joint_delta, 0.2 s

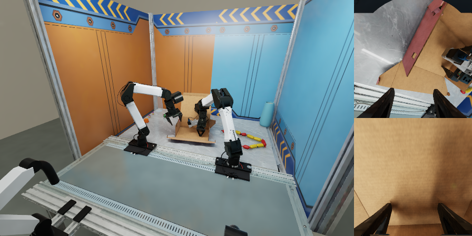R joints 40 121 87 -54 -1 -57, 307 -45 17, 2 3 -100, 99 12 2, 80. L joints -48 70 56 -57 -3 -85, 183 121 135, 26 -20 -94, 58 -75 32, 68. Camera -828 -270 634, 86 33 -39, 36 -93 0

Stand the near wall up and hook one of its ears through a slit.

R501534482533508496501 L444432384551620307499
